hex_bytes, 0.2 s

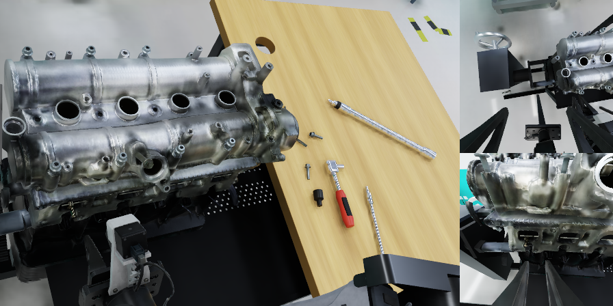R 74 640 250, -42 29 86, 90 0 44, 27. L -124 433 247, -9 90 43, 97 -2 24, 92. Camera 740, 32 78 53, 93 -38 0

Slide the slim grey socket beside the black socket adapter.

80F78E80D8008107FAB65800800800800800800000
